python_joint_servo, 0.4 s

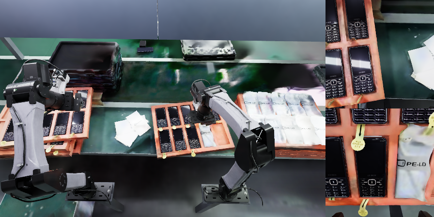R joints 22 95 82 -74 2 13, 286 -196 145, 4 -1 -100, 16 -99 1, 72. L joints 13 75 99 -84 6 11, 272 359 320, 50 2 -87, 2 -100 -1, 92. Camera -149 -22 903, 57 1 -82, 2 -100 0
right.servo_j([0.380, 1.661, 1.434, -1.295, 0.034, 0.227])
right.gripper.move(0.072)
left.servo_j([0.230, 1.316, 1.727, -1.461, 0.108, 0.185])
left.gripper.move(0.092)

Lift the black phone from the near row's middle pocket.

right.servo_j([0.410, 1.717, 1.439, -1.296, 0.018, 0.254])
right.gripper.move(0.071)
